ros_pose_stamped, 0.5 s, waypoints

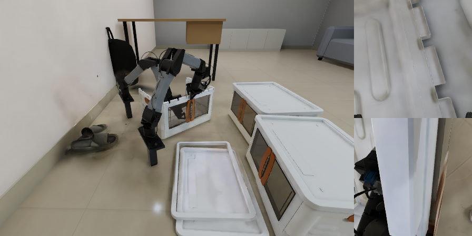R 374 -89 264, -8 32 -94, 13 -94 -33, 20. L 369 17 76, 65 10 -75, -7 -98 -20, 91. Camera -186 -976 728, 39 76 -52, 89 -46 0
right_pose: {position: {x: 0.3739, y: -0.0894, z: 0.2642}, orientation: {x: -0.983, y: -0.073, z: 0.030, w: 0.164}}
right_gripper: {position: 0.0201}
left_pose: {position: {x: 0.3687, y: 0.0172, z: 0.0756}, orientation: {x: -0.934, y: 0.068, z: -0.341, w: 0.081}}
left_gripper: {position: 0.0915}

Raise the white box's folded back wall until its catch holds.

right_pose: {position: {x: 0.3783, y: -0.0934, z: 0.2587}, orientation: {x: -0.983, y: -0.069, z: 0.029, w: 0.170}}
right_gripper: {position: 0.0159}
left_pose: {position: {x: 0.3668, y: 0.0145, z: 0.0450}, orientation: {x: -0.936, y: 0.069, z: -0.336, w: 0.084}}
left_gripper: {position: 0.0922}
